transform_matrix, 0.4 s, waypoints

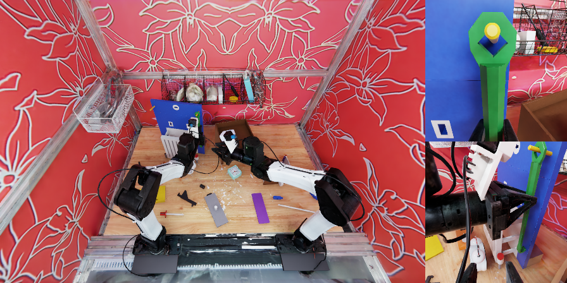R 344 49 256, 51 85 -16, 86 -51 0, 29. L 473 134 262, 98 -20 1, -20 -98 0, 16. Camera -153 63 862, 66 0 -75, -1 -100 -1
right matrix: 0.077 0.859 0.505 0.344 0.140 -0.511 0.848 0.049 0.987 0.005 -0.160 0.256; gripper: 0.029
left matrix: -0.007 -0.198 0.980 0.473 0.007 -0.980 -0.198 0.134 1.000 0.005 0.009 0.262; gripper: 0.016

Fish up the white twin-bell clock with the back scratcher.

right matrix: 0.076 0.859 0.506 0.344 0.139 -0.511 0.848 0.049 0.987 0.005 -0.158 0.256; gripper: 0.030
left matrix: -0.007 -0.205 0.979 0.472 0.007 -0.979 -0.205 0.132 1.000 0.006 0.009 0.262; gripper: 0.036
